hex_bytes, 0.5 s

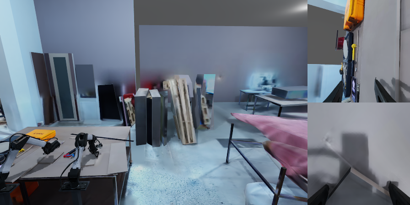R -705 1027 1498, 13 99 9, 76 -4 -65, 92. L -1258 918 1455, -80 28 52, 36 93 6, 47. Camera 1041, 0 24 97, 100 0 0

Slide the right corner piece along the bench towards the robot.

94982F82D7918D283E01F90F5357309C084378B6C7
